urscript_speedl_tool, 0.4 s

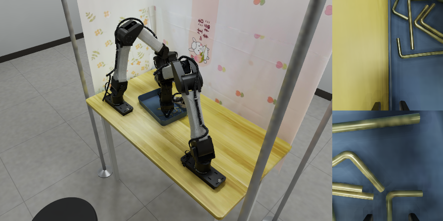R -1 874 1061, 0 100 -2, 12 -2 -99, 33. L 6 843 1231, 25 82 -51, -82 -11 -56, 18. Camera 890, 0 63 78, 100 0 0

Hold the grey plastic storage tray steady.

speedl(in_tool([-0.002, 0.004, -0.004, -0.02, -0.01, 0.01]), a=5) # right
rq_move(166) # right
speedl(in_tool([0.000, -0.001, 0.001, 0.00, 0.01, 0.00]), a=5) # left
rq_move(230) # left
